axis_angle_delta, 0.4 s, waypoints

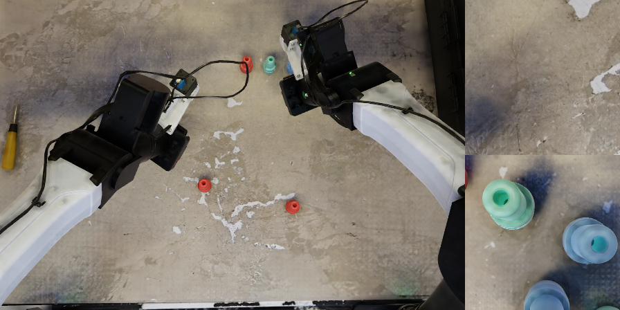R 435 -124 41, 37 15 -91, 37 -93 0, 28. L 346 105 81, 39 -28 -87, -59 -81 0, 25. Camera 155 11 752, 21 -1 -98, -2 -100 1

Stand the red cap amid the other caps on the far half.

right position: -3.7 -0.3 6.0; rotation: 0.30 -0.61 0.73 2.8; gripper: 4.0
left position: 3.1 -5.3 -0.4; rotation: 0.48 0.87 -0.12 2.2; gripper: 1.4
